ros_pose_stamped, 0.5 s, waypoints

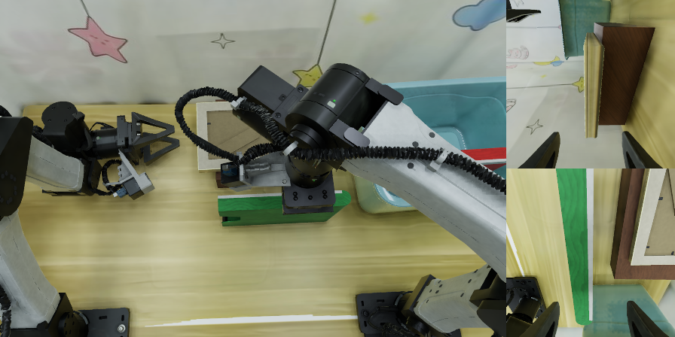R 203 -91 191, 0 -4 -100, 100 0 0, 64. L 345 130 74, 9 -100 -2, -2 2 -100, 60. Camera 57 6 721, 32 -5 -95, -5 -100 3
right_pose: {position: {x: 0.2025, y: -0.0913, z: 0.1914}, orientation: {x: 0.706, y: 0.708, z: -0.014, w: 0.013}}
right_gripper: {position: 0.0642}
left_pose: {position: {x: 0.3449, y: 0.1303, z: 0.0736}, orientation: {x: -0.037, y: 0.714, z: -0.699, w: 0.025}}
left_gripper: {position: 0.0596}

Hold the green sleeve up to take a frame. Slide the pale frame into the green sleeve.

right_pose: {position: {x: 0.1940, y: -0.0910, z: 0.1998}, orientation: {x: 0.708, y: 0.706, z: 0.001, w: 0.003}}
right_gripper: {position: 0.0639}
left_pose: {position: {x: 0.3448, y: 0.1302, z: 0.0734}, orientation: {x: -0.036, y: 0.714, z: -0.699, w: 0.024}}
